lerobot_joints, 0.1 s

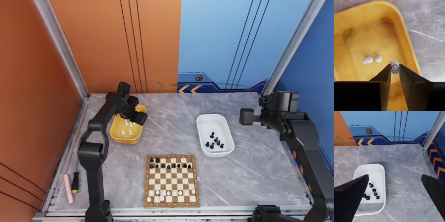R joints -1 69 74 -44 0 1, 352 -307 298, 78 0 -62, -1 -100 -1, 86. L joints -6 121 103 -53 7 19, 479 232 101, 30 -16 -94, -44 -90 1, 10. Camera -128 55 878, 65 0 -76, 0 -100 0
{"right_j1.pos": -0.6, "right_j2.pos": 69.2, "right_j3.pos": 74.3, "right_j4.pos": -43.8, "right_j5.pos": -0.5, "right_j6.pos": 0.6, "right_grip.pos": 100, "left_j1.pos": -6.3, "left_j2.pos": 121.1, "left_j3.pos": 103.2, "left_j4.pos": -53.5, "left_j5.pos": 7.1, "left_j6.pos": 18.6, "left_grip.pos": 12}

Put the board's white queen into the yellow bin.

{"right_j1.pos": -0.6, "right_j2.pos": 69.2, "right_j3.pos": 74.3, "right_j4.pos": -43.8, "right_j5.pos": -0.5, "right_j6.pos": 0.6, "right_grip.pos": 100, "left_j1.pos": -5.8, "left_j2.pos": 125.1, "left_j3.pos": 99.8, "left_j4.pos": -46.2, "left_j5.pos": 7.2, "left_j6.pos": 19.0, "left_grip.pos": 6}
